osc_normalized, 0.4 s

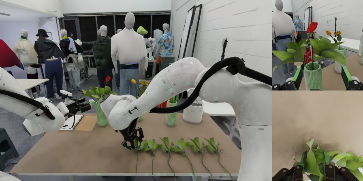R 386 -35 30, 4 -48 -88, 57 -71 42, 38. L 552 271 241, 80 -59 7, -59 -81 0, 82. Camera -304 -32 606, 94 1 -33, 1 -100 -1

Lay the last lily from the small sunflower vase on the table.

[0.002, 0.000, -0.004, -0.002, 0.006, -0.005, -0.37, 0.000, 0.001, 0.002, 0.000, 0.000, 0.000, -1.00]
